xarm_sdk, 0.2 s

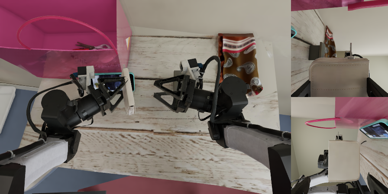R 331 -10 179, 21 98 -3, 5 -4 -100, 92. L 343 93 162, 61 -79 -9, 1 -11 99, 80. Camera 103 16 701, 37 2 -93, 5 -100 0
right.set_servo_cartesian([331.3, -9.6, 178.9, -91.7, -3.4, -12.0])
right.set_gripper_position(850)
left.set_servo_cartesian([343.1, 92.5, 161.9, 95.1, -3.5, 37.1])
left.set_gripper_position(743)

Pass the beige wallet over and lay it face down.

right.set_servo_cartesian([329.6, 2.3, 171.2, -90.6, 1.6, -12.1])
left.set_servo_cartesian([340.5, 88.4, 166.3, 93.3, 0.1, 37.6])
left.set_gripper_position(585)
